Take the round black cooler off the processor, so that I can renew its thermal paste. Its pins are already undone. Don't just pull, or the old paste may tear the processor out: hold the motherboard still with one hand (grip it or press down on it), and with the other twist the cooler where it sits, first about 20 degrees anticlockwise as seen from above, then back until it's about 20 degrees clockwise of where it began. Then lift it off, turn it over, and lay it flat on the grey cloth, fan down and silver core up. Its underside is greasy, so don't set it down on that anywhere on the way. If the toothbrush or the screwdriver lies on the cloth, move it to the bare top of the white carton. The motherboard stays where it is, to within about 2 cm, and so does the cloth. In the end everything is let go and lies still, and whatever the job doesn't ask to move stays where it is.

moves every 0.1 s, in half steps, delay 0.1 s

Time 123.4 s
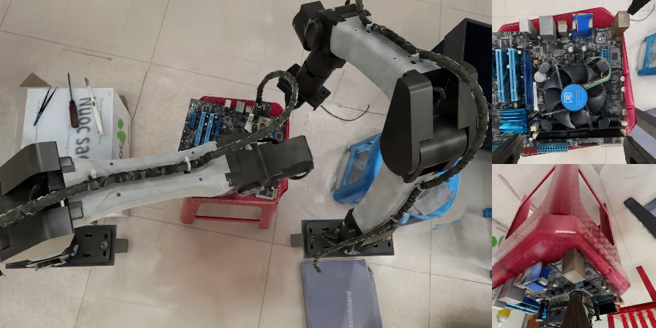C575 R541672324479595476574499433000 L517663294508591540597501478093

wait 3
R500506500 L502502504
R500514500 L502506504
R500526500 L502516508
R500536500 L504524512
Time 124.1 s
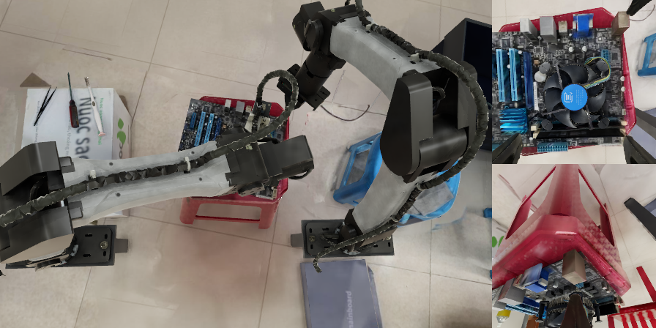C575 R541673324479595476574499433000 L517662294509591540597501478093

R499538503 L505532513
R497534504 L503538514
R498526505 L499538512
R500530504 L496536513
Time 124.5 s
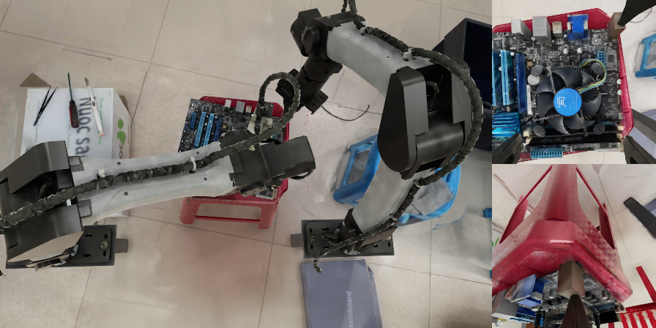C575 R541677324479595475574498433000 L519665295510591541597499478093

R499532503 L493528513
R501534502 L492524511
R502534504 L491520509
R502534504 L490520507
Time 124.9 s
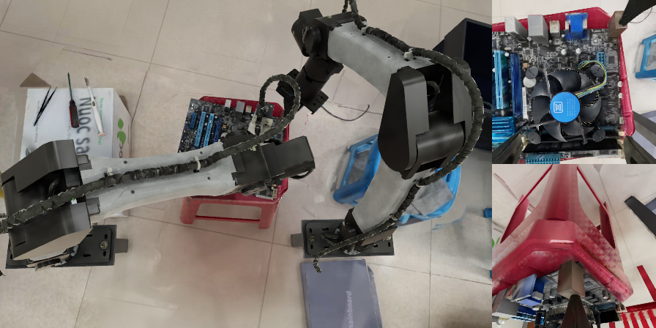C575 R541677324478594475574499432000 L520667296510591541598499478093

R502534504 L488520508
R502534504 L488520508
R502534504 L489516506
R502534504 L495508503
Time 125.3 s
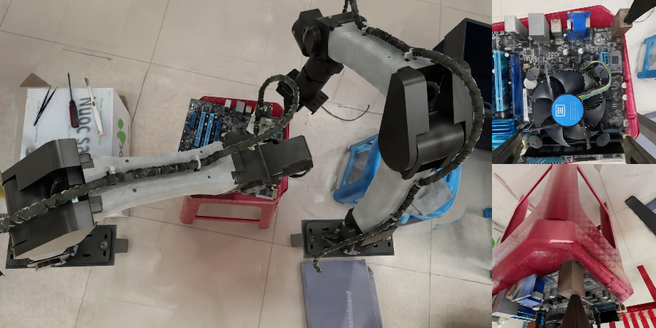C575 R541677324478594475574499432000 L519668296509591541598500478093

R502534504
R502534504
R502534504
R502534504
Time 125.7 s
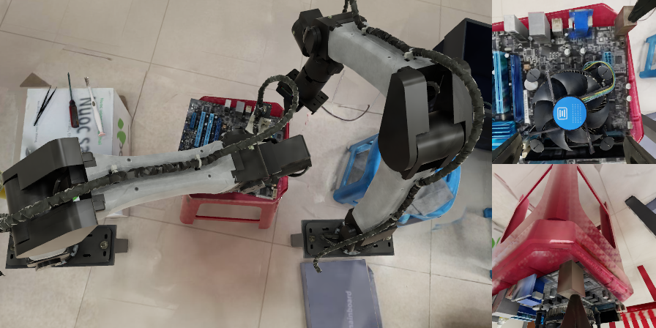C575 R541677324478594475574499432000 L518669297509591541597501477093

R502534504
R502534504 L497504504
R502534504 L497508508
R502534504 L497508508
R502534504 L500510509
R502534504 L504514507
R502534504 L503516505
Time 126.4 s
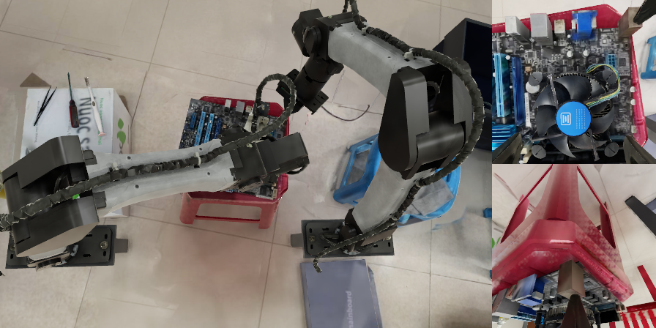C575 R541677324478594475574499432000 L518670298509591541597501477093

R502534504 L504518507
R502534504 L504518507
R502534504 L504516507
R502534504 L503516505
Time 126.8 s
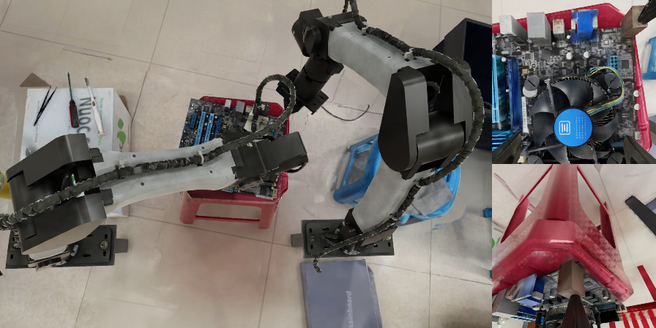C575 R541677324478594475574499432000 L518672299509591541597501477093

R502534504 L505518504
R502534504 L505516504
R502534504 L505518506
R502534504 L504518507
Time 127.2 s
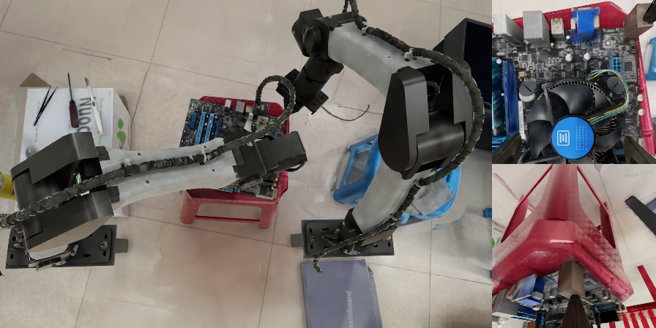C575 R541677324478594475574499432000 L518675300509591541597501477093

R502534504 L505516504
R502534504 L505516504
R502534504 L505518504
R502534504 L505516504
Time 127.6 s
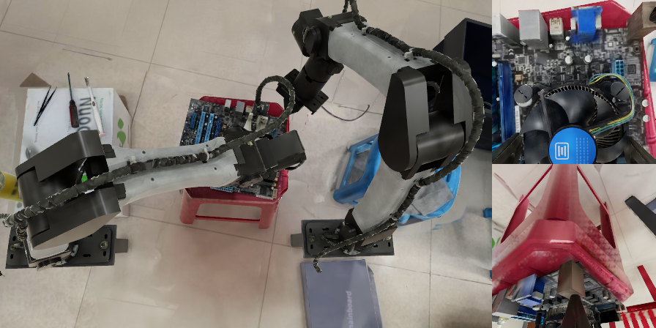C575 R541677324478594475574499432000 L518677301508591541597501478093

R502534504 L503518505
R502534504 L505518504
R502534504 L505518504
R502534504 L505514502
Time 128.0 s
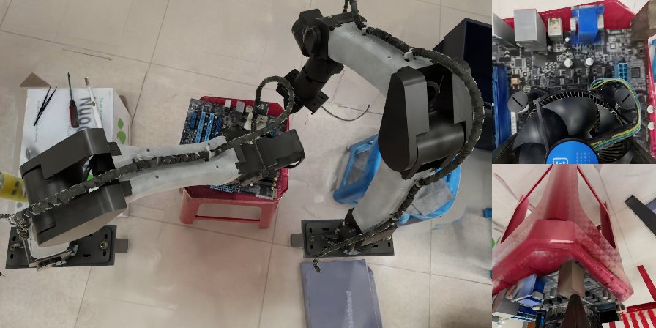C575 R541677324478594475574499432000 L518679302508591542597501478093

R502534504 L504508498
R502534504 L504504498
R502534504 L503504496
R502534504 L501504497
R502534504 L502504499
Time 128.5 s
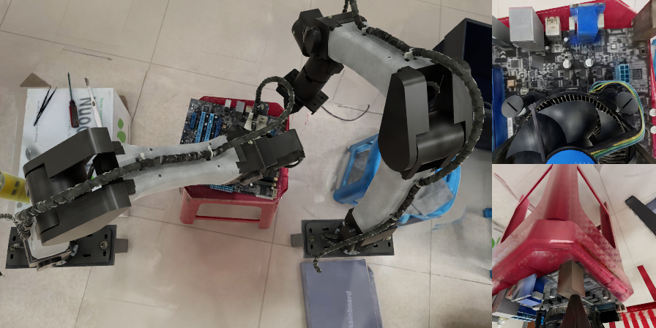C575 R541677324478594475574499432000 L519680302509591541597501477093

R502534504
R502534504
R502534504
R502534504
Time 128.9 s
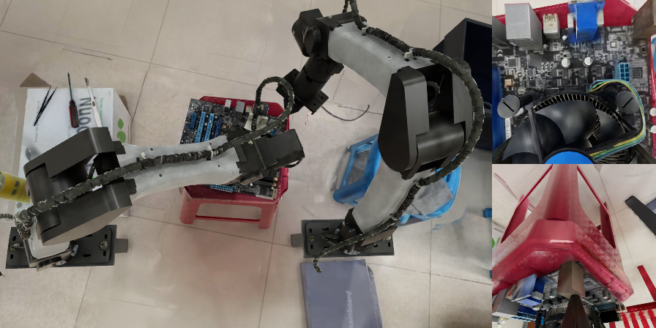C575 R541677324478594475574499432000 L519680302509591540597501477093

R502534504
R502534504 L500500500500500500480
R502534504 L500500500500500500480
R502534504 L500500500500500500486
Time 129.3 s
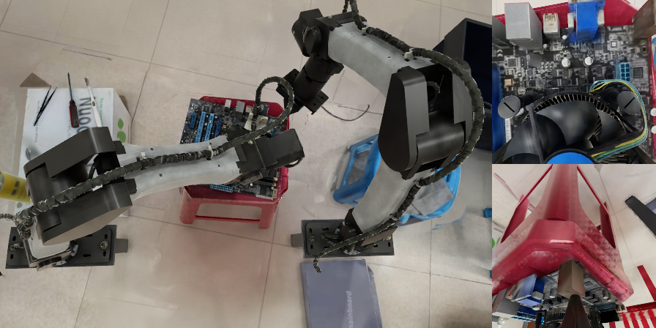C575 R541677324478594475574499432000 L519680302509591540597501477088

R502534504 L500500500500500500486
R502534504 L500500500500500500486
R502534504 L500500500500486500490
R502534504 L500500500500472500490
R502534504 L500500500500458500490
R502534504 L496500497501448502490
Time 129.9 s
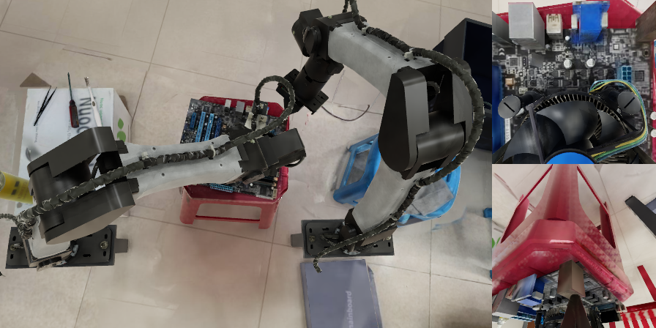C575 R541677324478594475574499432000 L519680303507591541599500483088

R502534504 L491500496501446502490
R502534504 L487500493499448503490
R502534504 L486500491499458503490
R502534504 L487500489499468503490
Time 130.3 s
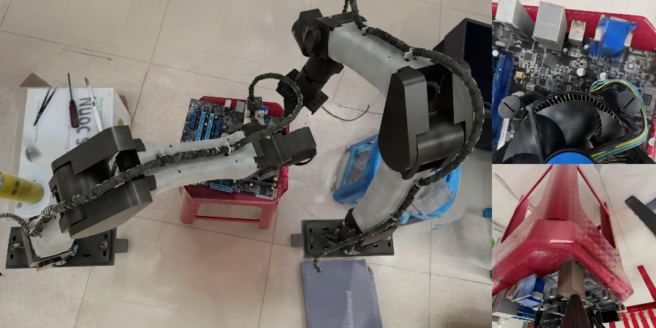C575 R541677324478594475574499432000 L519680304497591541600500506088

R502534504 L491500487499484503490
R502534504 L494500485499498503490
R502534504 L497500486499518503490
R502534504 L497500486499534503490
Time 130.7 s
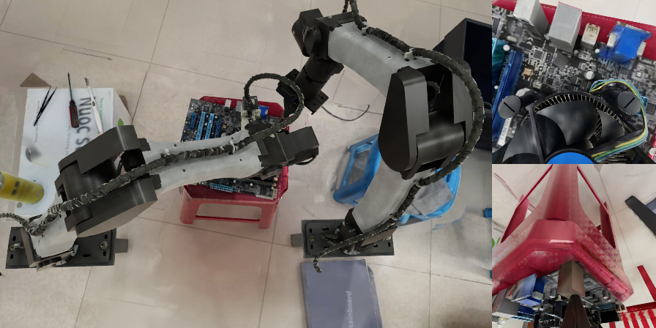C575 R541677324478594475574499432000 L519680305495591542599500513088

R502534504 L495500487499548503490
R502534504 L498500488497554504490
R502534504 L499500489497556504490
R502534504 L498500492498558505490
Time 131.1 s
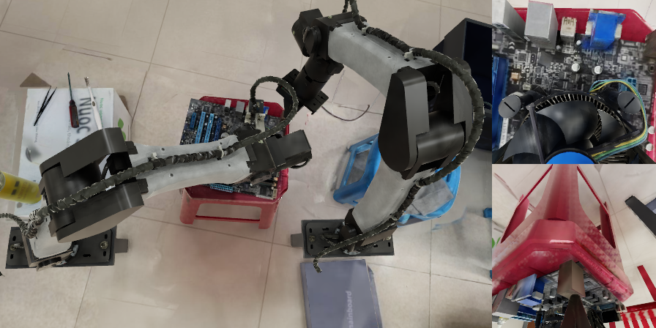C575 R541677324478594475574499432000 L520680303504590542600499492088

R502534504 L495500496497558504490
R502534504 L495500498497556504490
R502534504 L497500499499552503490
R502534504 L501500497498550501490
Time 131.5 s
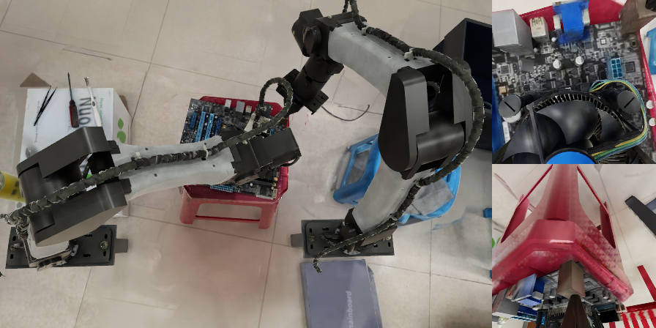C575 R541677324478594475574499432000 L519680302514591540594501465088

R502534504 L500500496498542501490
R502534504 L501500493498536501490
R502534504 L498500492496524502490
R502534504 L497500490496516502490
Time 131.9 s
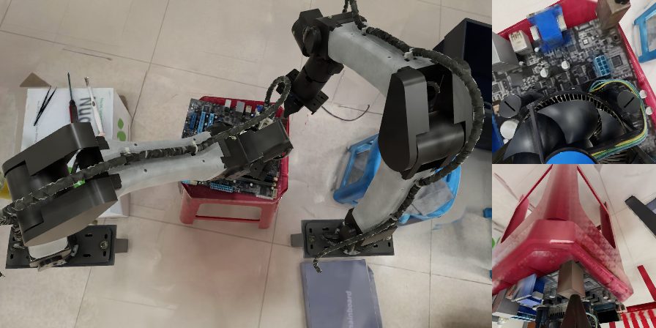C575 R541677324478594475574499432000 L520680303522591536585501447088

R502534504 L497500490496510502490
R502534504 L494500489496506502490
R502534504 L494500489
R502534504 L494500489
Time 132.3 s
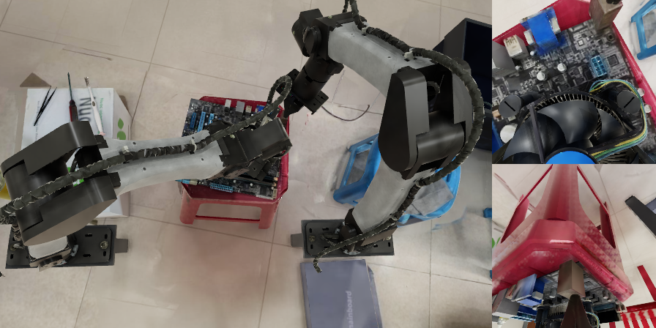C575 R541677324478594475574499432000 L520680303522591536584501445088

R502534504 L494500489
R502534504 L493500490
R502534504 L493500490
R502534504 L494500492
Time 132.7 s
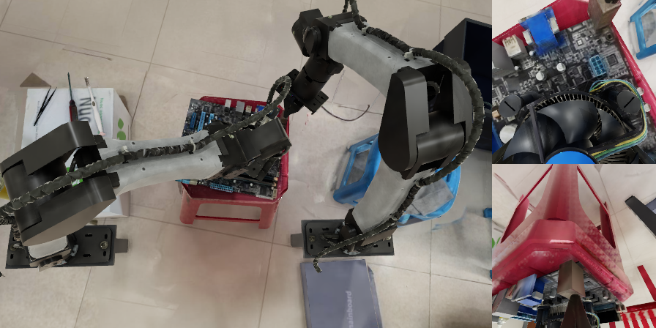C575 R541677324478594475574499432000 L520680303523591536583501444088

R502534504 L495500494
R502534504 L495500494
R502534504 L495496494
R502534504 L495492496
R502524504 L496480497
R505514504 L498470501
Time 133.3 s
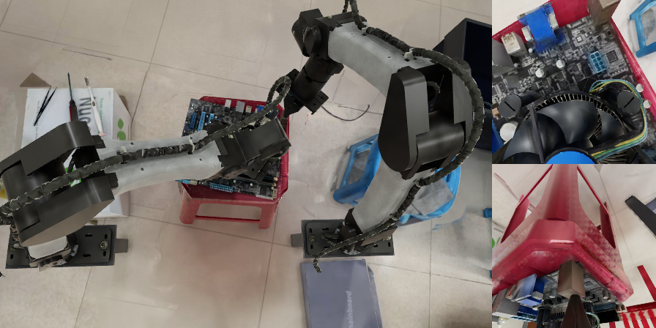C575 R541677324478594475574499432000 L519680303523591534583500444088

R507490505504500498500 L499454503
R511466508506498499500 L505440506502498495490
R514448511518492500500 L506422512503498489490
R519430510528486501500 L515404519504498482490
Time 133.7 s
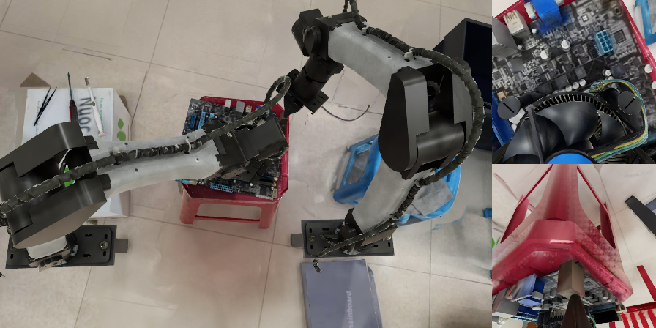C575 R541677324479594475574499433000 L515679299518594529582502443088

R523420510544476507500 L516386530505496470490
R530424505554470508500 L513378538503494462490
R531438504561466509500 L505382540499494455490
R529446512565464509500 L495394539495494451490
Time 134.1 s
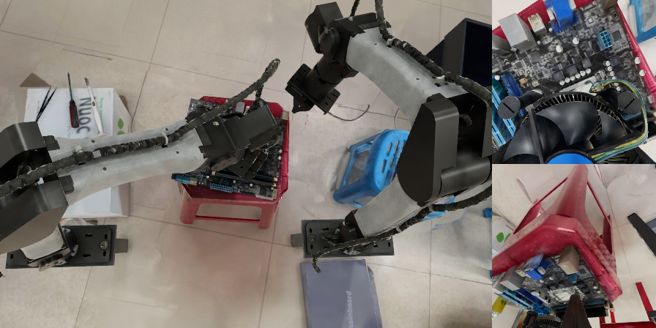C575 R544667323477597490580513442000 L512669300523594525583495444088

R524448521570462509540 L486414534488496447490
R523444526573460510540 L485424532485496445490
R512442528575460511540 L493424535487498439490
R505440527575460511540 L499416537488500434490
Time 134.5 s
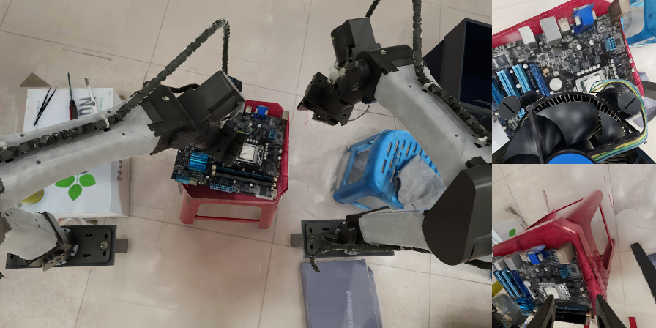C575 R550661320472595516588532464047 L501662302538592513584472453088

R479438520576458512540 L501410538489500431490
R456436516577458514527 L501408538491500430490
R434434512577458514511 L499406537491502430490
R419432508578458516500 L498406535491504430490
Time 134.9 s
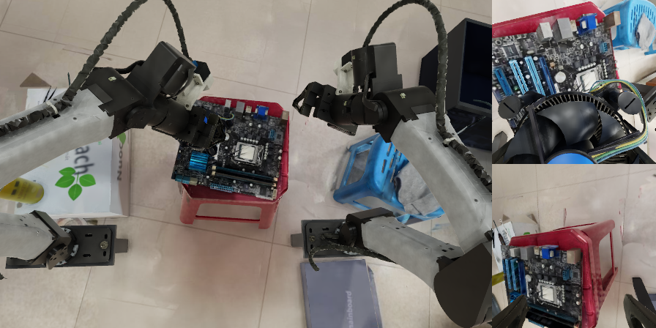C575 R548657318464585538590542492092 L493657305558581503577447464088

R412428508579458518500 L498406535493504429490
R414424508579462518500 L497406533493504429490
R414418508580464519500 L503406532494504431490
R414412508582466518500 L510404533495504430490
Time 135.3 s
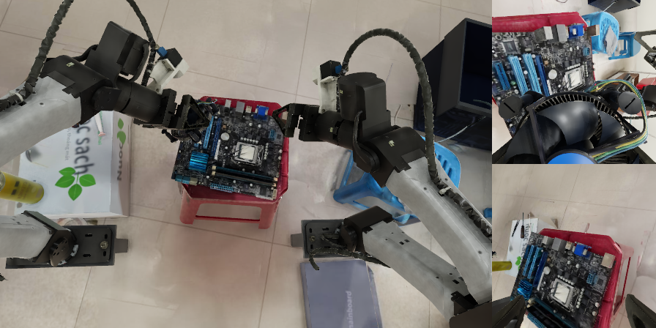C575 R537654314450572549587545521092 L488652308574567497564427476088

R418410507583468520500 L522406534496504432490
R418406507584468522500 L526412534492504432490
R418402507584468524500 L530416536491504435490
R416396508585468526500 L531422538489502436490
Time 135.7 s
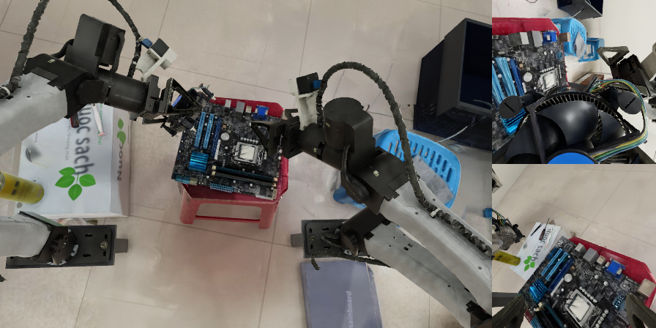C575 R525650310436553556577539551092 L488645310589545493544411486088

R412394512585468526500 L528424537491502439490
R411394515585470528500 L524422537494502445490
R416394516580472528500 L519418537500502448490
R423390513576472530500 L517418536505502453490
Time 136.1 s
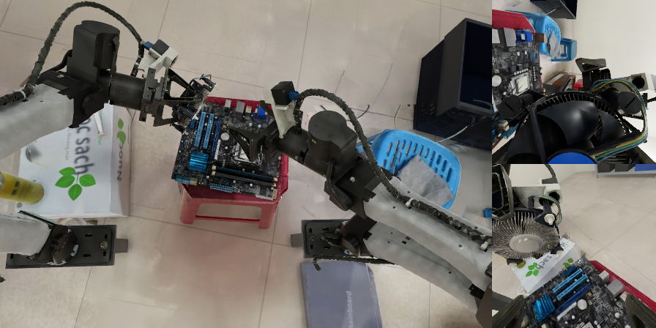C575 R513648310424535555564524573092 L491643312597524492524403502088

R436388511569476529500 L514422531510504459490
R445394502562478529500 L512424528513504464490
R458400497551482528500 L507428521518504470490
R466408495542484525500 L504432516521502476490
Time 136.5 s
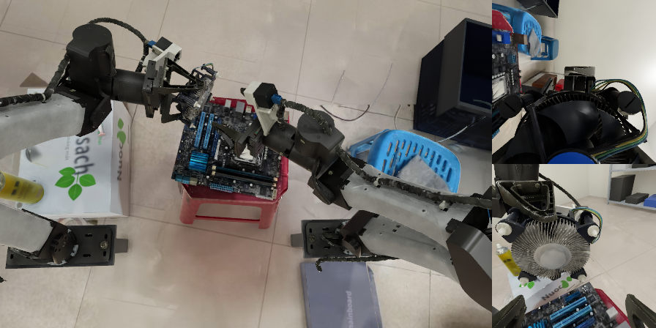C575 R504644312417518553555509583092 L493640315599508492508401511088

R478416496534488523500 L502440512522502482490
R484424495526492520500 L499450512522500486490
R488430495523494518500 L499460512521500489490
R489436497520494517500 L499464512520500492490
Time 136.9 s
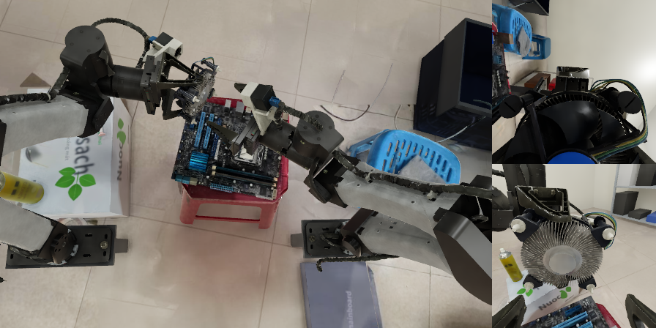C575 R502641312415512551552505585092 L493637316600504491505401510088

R489438497517494516500 L499468512520500492490
R489440497517494516500 L501472511519498493490
R492446497516496514500 L501474511519498493490
R494458497513498511500 L503478510515498494490
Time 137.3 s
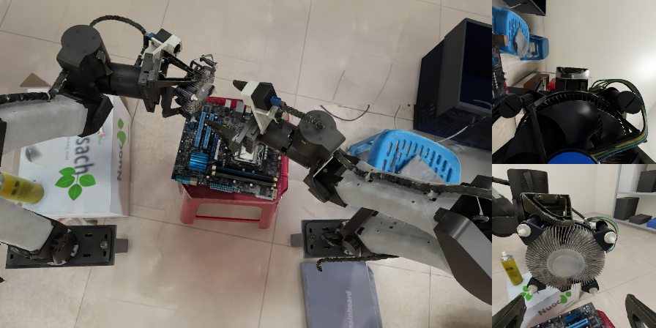C575 R501637312414508550551503586092 L493635316600502491503400507088

R498472496508498507500 L502484508512498496490
R499484498 L500492504506500499490
R502492499
hold
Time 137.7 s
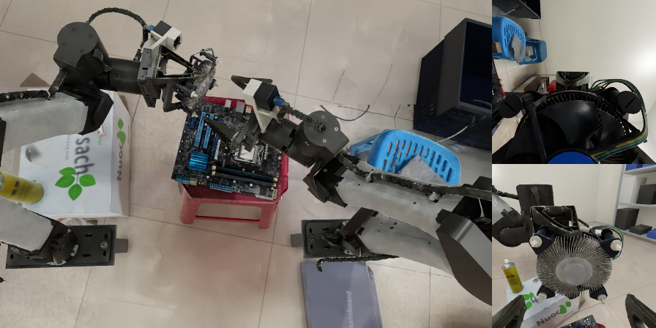C575 R500633312413501549549501587092 L493632317600500491500400501088

R501504502 L500504500
R501504502 L502504499
R501504502
R501504502
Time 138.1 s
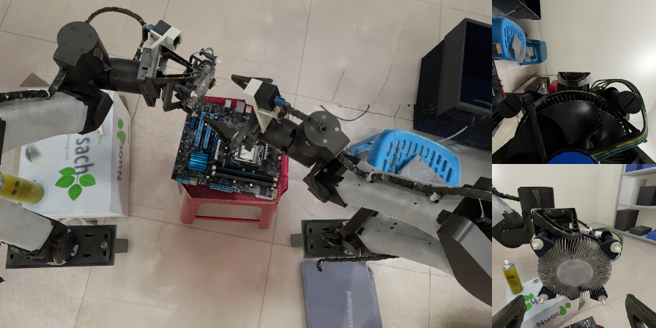C575 R500633312413501549549501587092 L493632317600500491500400501088

R501504502
R501506502
R501504502
R501504502
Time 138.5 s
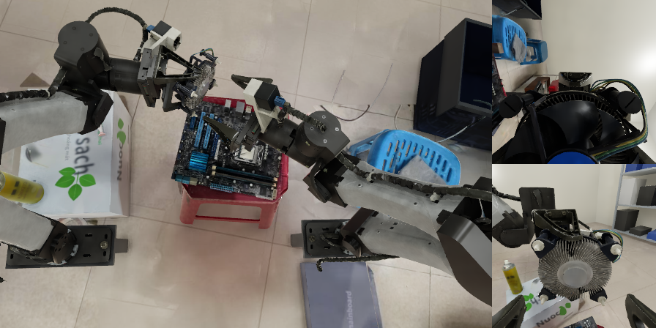C575 R500633312413501549549501587092 L493633317600501491501400502088

R501504502
hold
hold
hold
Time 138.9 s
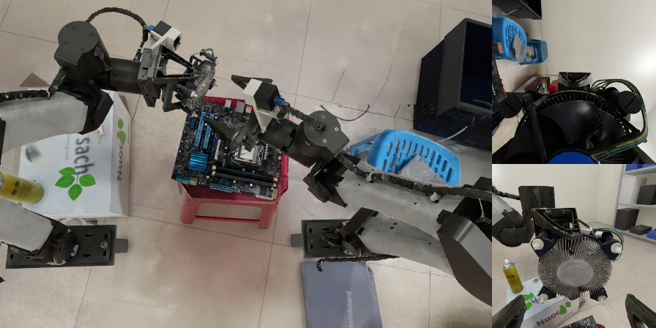C575 R500633312413502549549501587092 L493633317600501491501400502088

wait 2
R495498503
R489498506
R488498508
R487504509
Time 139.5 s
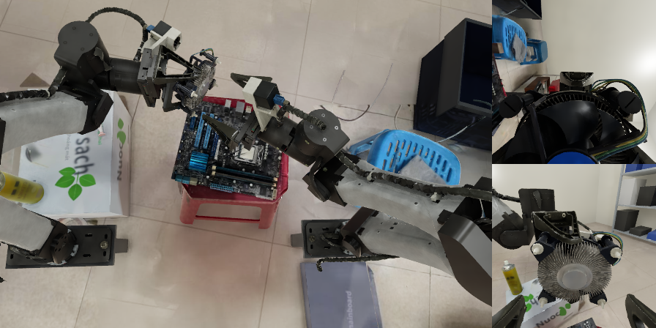C575 R500631312413501549549501587092 L493633317600501491501400502088

R485512510
R484514508
R482514509
R482512509
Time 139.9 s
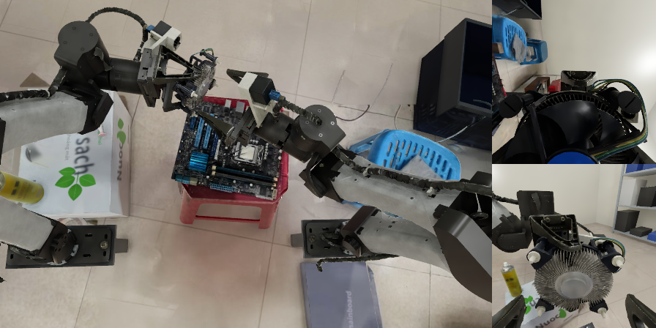C575 R498631314413501549549501587092 L493633317600501491501400502088

R482510509
R482510509
R482506509
R483506511
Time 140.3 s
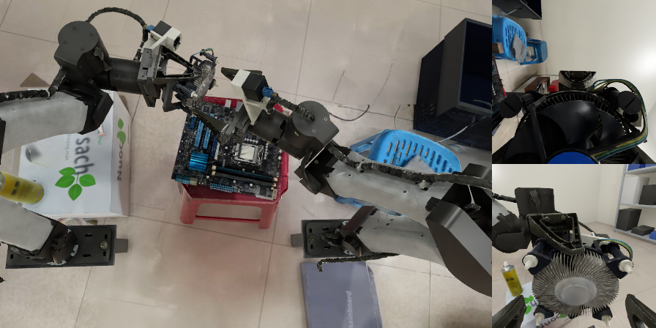C575 R495632315412502548548501588092 L493633317600501491501400502088

R483504511
R483504511
R483506511
R483504511
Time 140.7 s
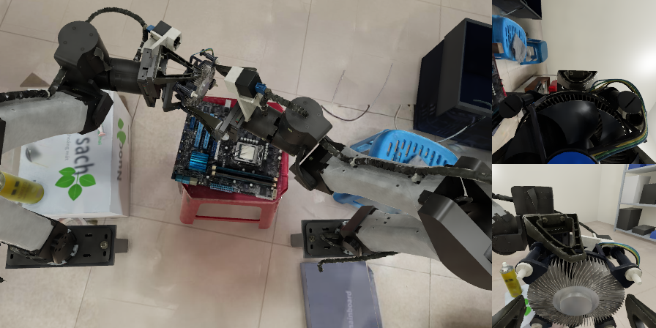C575 R493632316412503548548501588092 L493633317600501491501400502088

R483504511
R485504510
R483504511
R483506511
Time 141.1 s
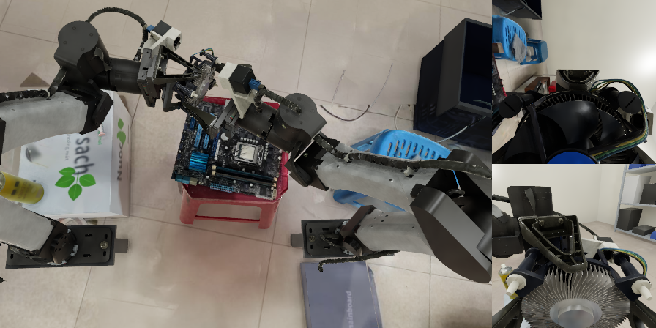C575 R491632317412503548548501588092 L493633317600501491501400502088

R482506509
R488506506
R494506505
R496506505
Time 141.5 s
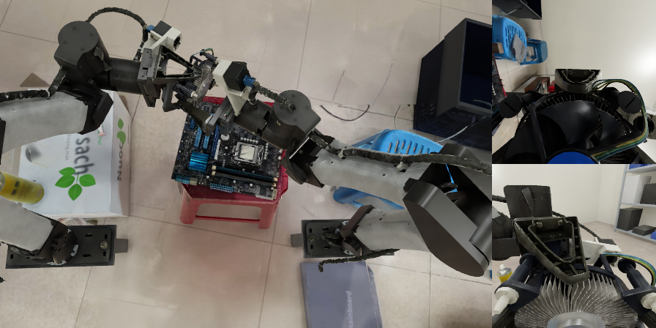C575 R489632318412503548548501588092 L493633317600501491501400502088

R497506504
R497506504
R497506504
R496506502
hold
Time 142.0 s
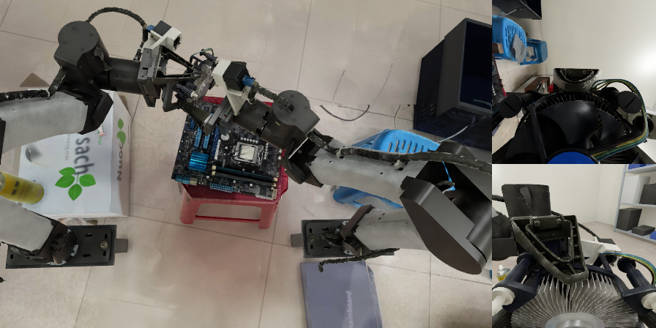C575 R489633319413502549549501587092 L493633317600501491501400501088

hold
hold
hold
hold
